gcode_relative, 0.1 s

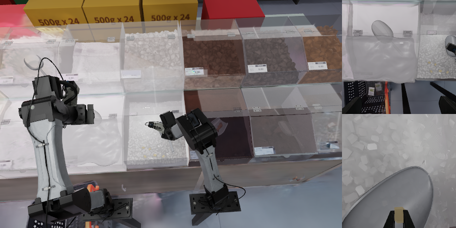R 415 -39 63, 54 18 -82, 82 -32 47, 12. L 275 277 446, 49 2 -87, 2 -100 -1, 92. Camera -141 -38 1064, 55 -3 -84, -6 -100 -1

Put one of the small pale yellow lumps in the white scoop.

T1 G91 G1 X0.0 Y0.0 Z0.0 A0.0 B0.0 C0.0 S6.4
